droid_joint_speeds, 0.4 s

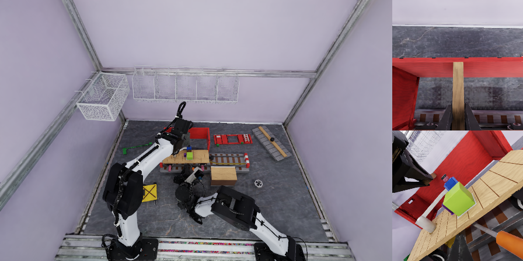R joints 67 140 73 65 64 47, 349 108 87, 100 3 -1, 1 -70 -71, 0. L joints -25 109 88 -28 -19 -19, 486 141 164, 70 3 -72, 4 -100 -1, 12. Camera -51 50 859, 64 1 -77, 3 -100 1

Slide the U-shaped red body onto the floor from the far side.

[0.00, 0.00, 0.00, 0.00, 0.00, 0.00, 1.00, 0.00, 0.00, 0.00, 0.00, 0.00, 0.00, 1.00]
